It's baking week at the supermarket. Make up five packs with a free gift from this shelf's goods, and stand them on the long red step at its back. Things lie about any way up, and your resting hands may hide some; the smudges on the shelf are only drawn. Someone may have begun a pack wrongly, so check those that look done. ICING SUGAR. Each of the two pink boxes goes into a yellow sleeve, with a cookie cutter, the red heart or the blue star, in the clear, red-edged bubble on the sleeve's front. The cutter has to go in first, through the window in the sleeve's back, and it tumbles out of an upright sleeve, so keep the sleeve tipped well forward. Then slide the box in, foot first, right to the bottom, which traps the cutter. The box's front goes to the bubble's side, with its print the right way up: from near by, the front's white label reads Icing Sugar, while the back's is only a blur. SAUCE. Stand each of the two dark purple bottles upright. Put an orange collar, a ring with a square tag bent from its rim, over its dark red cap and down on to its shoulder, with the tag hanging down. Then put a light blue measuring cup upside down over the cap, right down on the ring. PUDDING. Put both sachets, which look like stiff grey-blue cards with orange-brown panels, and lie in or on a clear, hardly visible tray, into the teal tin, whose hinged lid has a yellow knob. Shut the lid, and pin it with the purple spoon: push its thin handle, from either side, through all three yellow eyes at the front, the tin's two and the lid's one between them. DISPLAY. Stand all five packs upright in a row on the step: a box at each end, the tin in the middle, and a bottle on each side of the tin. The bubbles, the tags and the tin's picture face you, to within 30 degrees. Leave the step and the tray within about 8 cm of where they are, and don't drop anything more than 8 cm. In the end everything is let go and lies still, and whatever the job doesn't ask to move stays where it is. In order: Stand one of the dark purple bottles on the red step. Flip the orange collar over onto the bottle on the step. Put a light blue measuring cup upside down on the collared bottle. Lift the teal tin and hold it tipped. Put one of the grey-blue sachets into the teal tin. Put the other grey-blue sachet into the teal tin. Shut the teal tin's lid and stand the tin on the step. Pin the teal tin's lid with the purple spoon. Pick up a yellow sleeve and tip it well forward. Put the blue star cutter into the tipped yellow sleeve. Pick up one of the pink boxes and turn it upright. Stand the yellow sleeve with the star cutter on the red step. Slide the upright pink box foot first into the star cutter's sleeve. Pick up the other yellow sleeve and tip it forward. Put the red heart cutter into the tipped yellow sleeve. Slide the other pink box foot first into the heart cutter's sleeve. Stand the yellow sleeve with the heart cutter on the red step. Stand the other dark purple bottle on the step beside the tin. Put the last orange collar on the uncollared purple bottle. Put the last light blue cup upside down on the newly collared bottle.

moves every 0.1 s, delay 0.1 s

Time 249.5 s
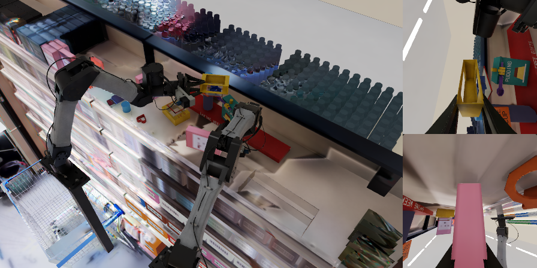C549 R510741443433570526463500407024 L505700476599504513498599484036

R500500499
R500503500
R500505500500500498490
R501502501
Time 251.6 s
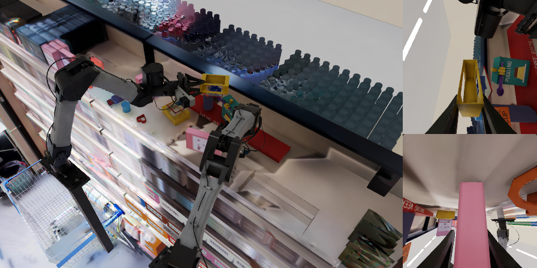C549 R510742444434571526464501407052 L505700476599504513498599484036

R500503499
R500502499
hold
hold
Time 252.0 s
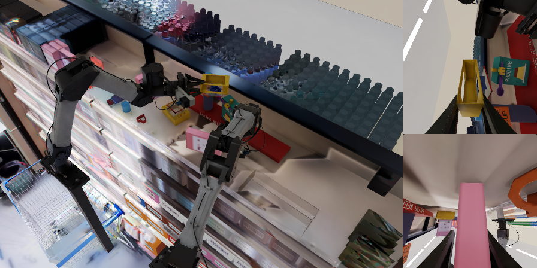C549 R510743443434571526464500407052 L505700476599504513498599484036

R504497499500500500500
R508492499501501499500
R504480501
R499469503501500499500
R488460505503499499500
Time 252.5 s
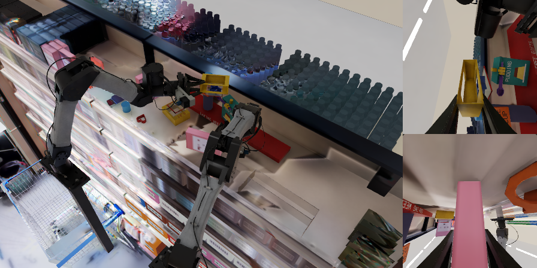C549 R510738443434571524464499407052 L505700476599504513498599484036

R481458509506498499500
R483467501511494498500
R490465496519491495500
R499464491525490494500
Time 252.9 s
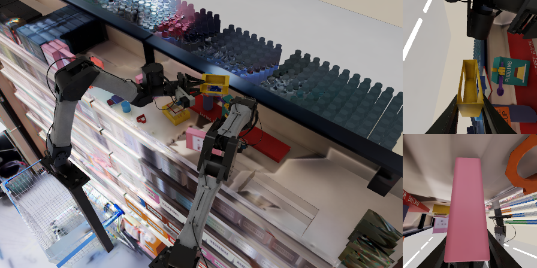C549 R505736443434571524469504405052 L505700476599504513498599484036

R502463489527488493500
R504466488528488493500
R507471488528488493500
R506472487527488492500
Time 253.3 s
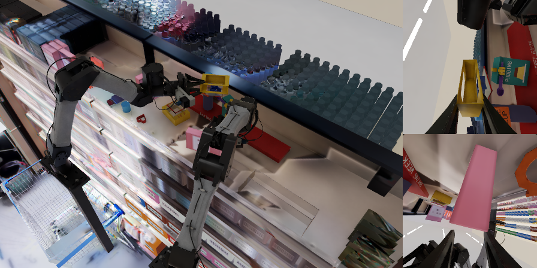C549 R506731440436568535484532407052 L505700476599504513498599484036

R505472487527487492500
R504471488527487491500
R504471489528487491500
R504472488528487490500
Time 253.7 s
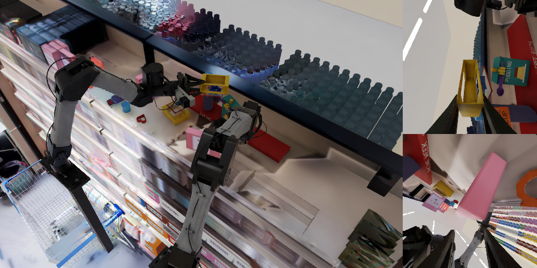C549 R507728438437566541497551414052 L505700476599504513498599484036

R503472488528488490500
R503473488528488489500
R502473488527488489500
R502474488527488489500
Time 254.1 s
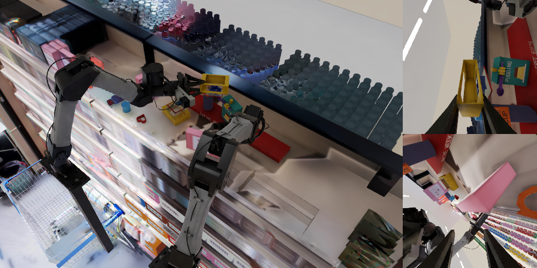C549 R508726435438561549513569429052 L505700476599504513498599484036

R502474489527488489500
R502475489527488488500
R501475489527488488500
R500475489527488487500
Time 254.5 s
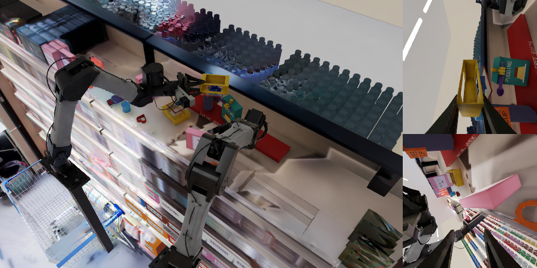C549 R509724433439557555529581449052 L505700476599504513498599484036

R500476489527488487500
R500476489527488486500
R501477489527489486500
R500477489527489486500
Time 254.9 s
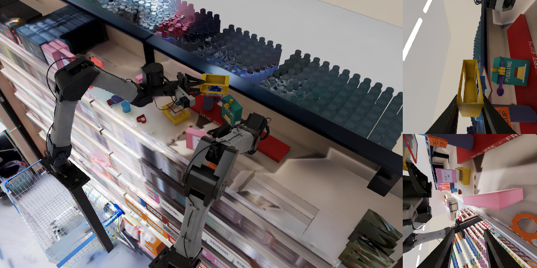C549 R510721432440551561545585473052 L505700476599504513498599484036

R500477489526489486500
R499478489526489486500
R499478490526489485500
R499479491525491485500
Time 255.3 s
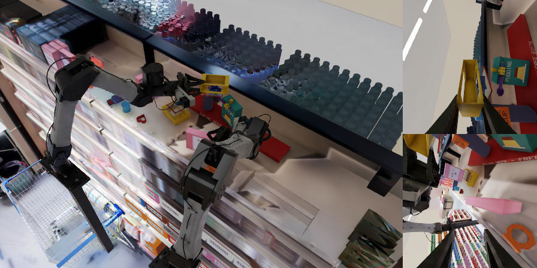C549 R511720430440545567560580500052 L505700476599504513498599484036

R500478492524492486500
R499480491517494491500
R499482492511496495500
R498483493508498497500
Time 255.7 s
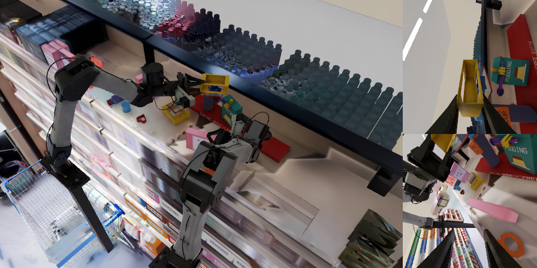C549 R511718430441542569567574513052 L505700476599504513498599484036

R498484493507498499500
R498484493506499499500
R499484493506499499500
R499486495505499499500
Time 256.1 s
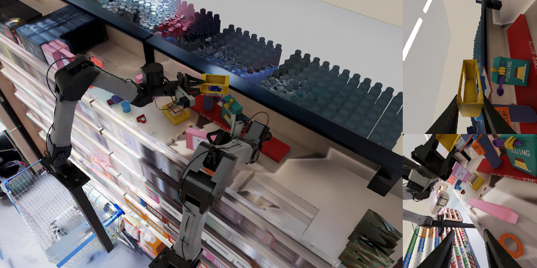C549 R511716429441540570567573515052 L505700476599504513498599484036

R499491497503499500500
R499498499
hold
hold
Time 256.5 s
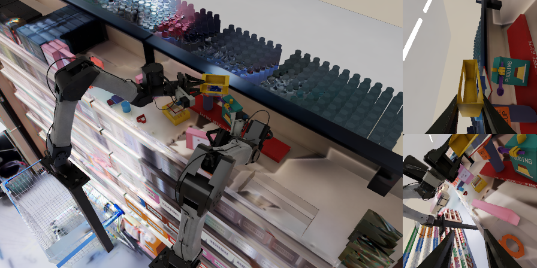C549 R510714428440538570567572518052 L505700476599504513498599484036

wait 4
R500501498506498495500
R499500497512495490500
R499498496517493487500
R499494496520492484500
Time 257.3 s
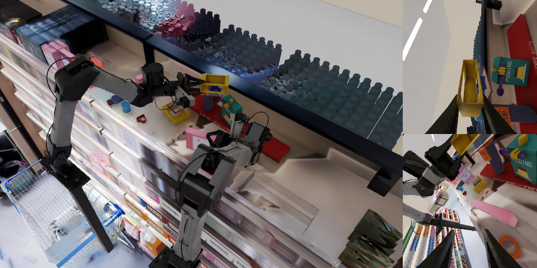C549 R511715428441535572572563529052 L505700476599504513498599484036

R498492496521492483500
R497492497521492483500
R497493497521492483500
R498494497520492483500
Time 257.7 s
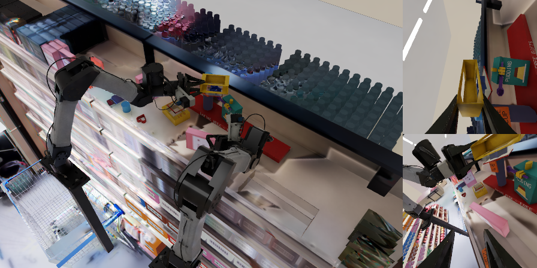C549 R510714427441529575578543545052 L505700476599504513498599484036

R498495498519493483500
R498495499520493483500
R497496499520493483500
R497497498519494483500
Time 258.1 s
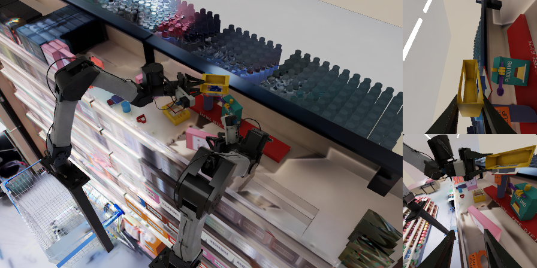C549 R510712427440523577580514558052 L505700476599504513498599484036

R497499498518494483500
R497500499518494484500
R496500501518494483500
R495503501517495484500
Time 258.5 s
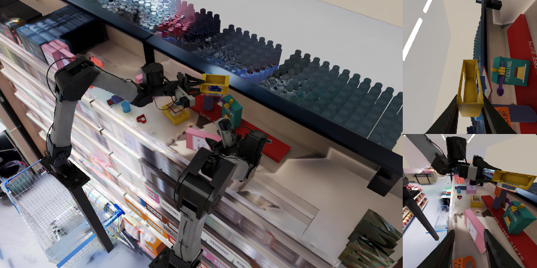C549 R509711427440517578577488562052 L505700476599504513498599484036

R495506501516495484500
R495509502515495485500
R495511503515495485500
R495514504515496485500
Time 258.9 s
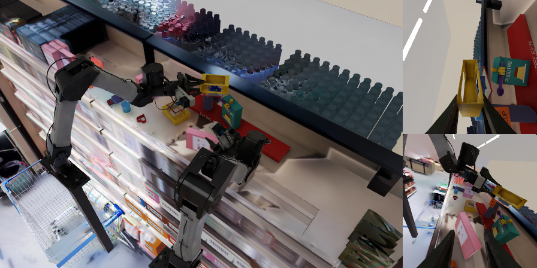C549 R509709427439512579569459559052 L505700476599504513498599484036

R495515504514496485500
R495515505514496486500
R495515505514496485511 L495500491500505501490
R493516506514496485511 L489499483500509502490
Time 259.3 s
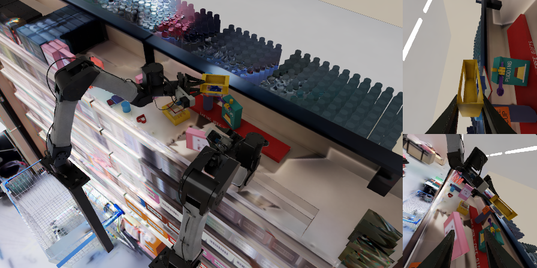C549 R509709428439506579555432549059 L504701475599505512497599484036

R492515506513497486506 L479502472498514504490
R492515506511497487500 L472499463498519505490
R492515506508497490500 L472489461499520503490
R492514507510498490500 L471488461498522501490
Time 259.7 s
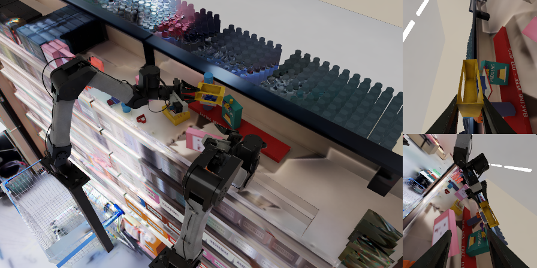C549 R509710429438503578542417537062 L497706468599513498487597479036

R492513508511498489500 L470494461497523502490
R492515508507498492500 L473499465497521503490
R491515510504499494500 L476502469497519502490
R490512512504499495500 L478500472497518500490
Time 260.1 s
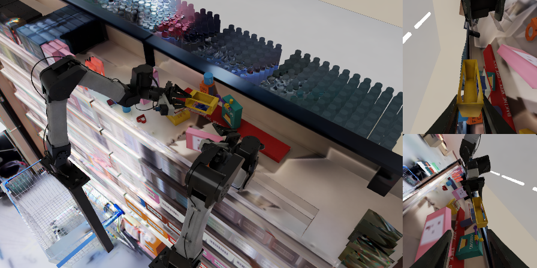C549 R508711429436501577533410529062 L490708462597517483479595476036

R491510514503500496500 L479500475496516500490
R493509514502501497500 L481499477497515500490
R496507514 L485496480498513499490
R496506515 L487495483499511498490
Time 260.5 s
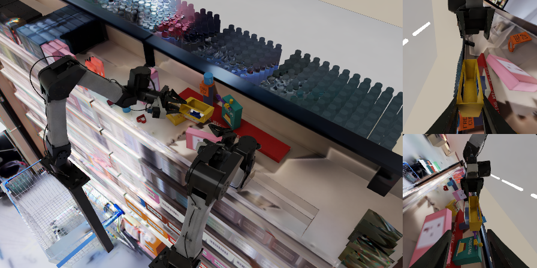C549 R504712430435501576528408526062 L486712457594518471474593474036

R495505516 L488497486498509499490
R494504518 L489499488498508499490
R495504518500501501500 L490500489498507500490
R496504518 L490503489498507500490
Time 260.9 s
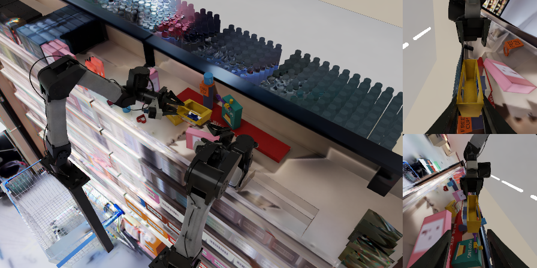C549 R503712432434501575527407525062 L484712457593517467474593474036

R496505517498502502500 L490504490498506501490
R497505515498502502500 L492503491498506501490
R499504513498502502500 L494502491498505500490
R500505512498503502500 L495500491499505500490
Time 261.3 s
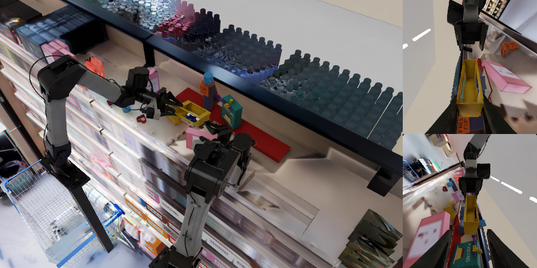C549 R501712433434501575526407524062 L483713456592517465473592473036

R501505512497503502500 L495501492499504500490
R500505512497502502500 L495501492499504500490
R500505511498502502500 L495501492499504500490
R500505509498502502500 L496500493499503500490
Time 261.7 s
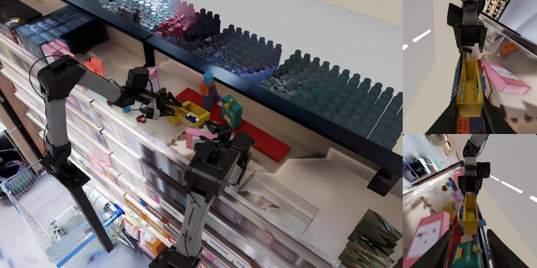C549 R501713435435501576527407525062 L482713455591517463472592473036

R501504505498502502500 L497499496
R501500503 L498498498
R500499502 L499498499
L500497500
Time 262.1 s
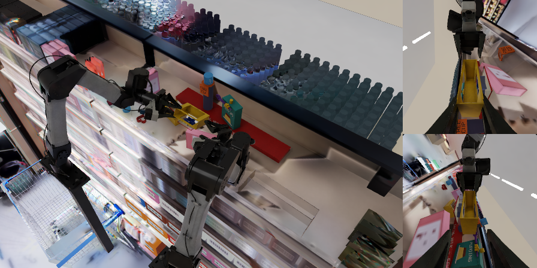C549 R502714436436501577529408526062 L482714454591517462471592473036

L500497500
L500497500
L500497500
L500497500
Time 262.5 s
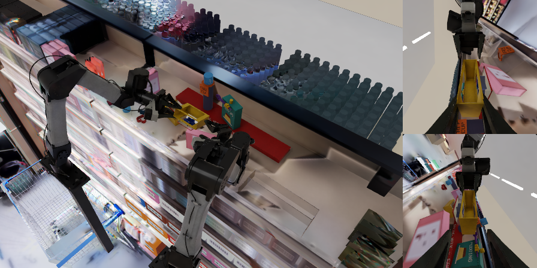C549 R502714436436501577529408526062 L482714454591517462471592473036

L500497500
hold
hold
hold
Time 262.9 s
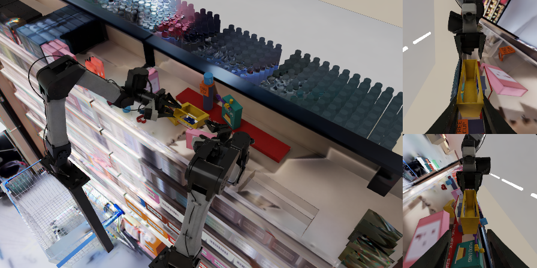C549 R502714436436501577529408526062 L482713454591517462472592473036

hold
R499500501
R498500503
R493499508
R491499511
R492500511
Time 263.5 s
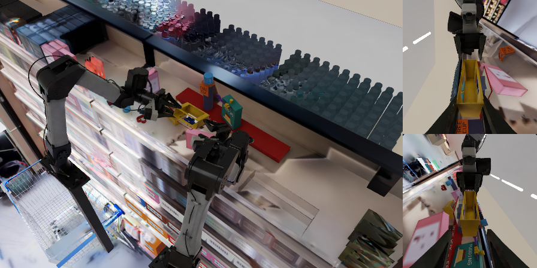C549 R499713438435501576528407525062 L482713454591517462472592473036

R495501510
R497502509499503501500
R497502508498503501500
R497502508
